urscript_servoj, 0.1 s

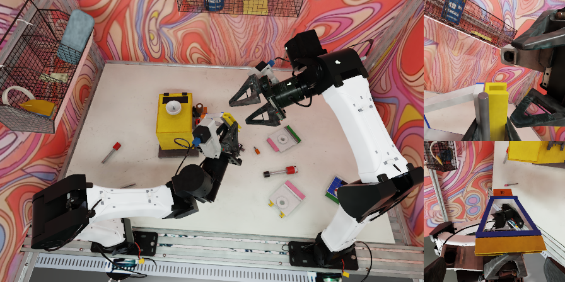R joints 24 104 122 -85 -57 28, 274 -25 348, -15 85 -51, 6 -51 -86, 91. L joints -69 80 39 59 -50 -11, 257 1 308, 94 -30 18, -35 -84 41, 24. Camera -87 24 853, 48 3 -88, 6 -100 0
servoj([0.4236, 1.8162, 2.1337, -1.4922, -0.9917, 0.4840]) # right
rq_move(1) # right
servoj([-1.2015, 1.4004, 0.6845, 1.0211, -0.8644, -0.1913]) # left
rq_move(189) # left

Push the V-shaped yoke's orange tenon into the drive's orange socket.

servoj([-1.1938, 1.3868, 0.7075, 1.0543, -0.8568, -0.1960]) # left
rq_move(255) # left
